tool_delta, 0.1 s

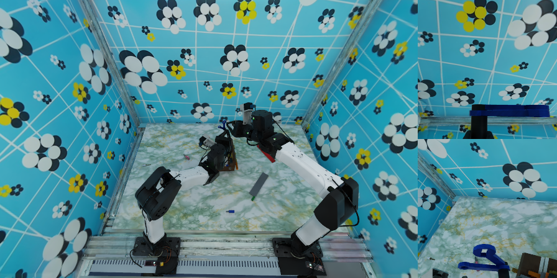R 98 558 557, -58 35 73, 79 44 42, 34. L 80 616 558, 28 -5 96, -7 -100 -3, 11. Camera 883, -1 77 64, 100 1 0

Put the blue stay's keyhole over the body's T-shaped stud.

R517496496503495482501 L518498476504499505489
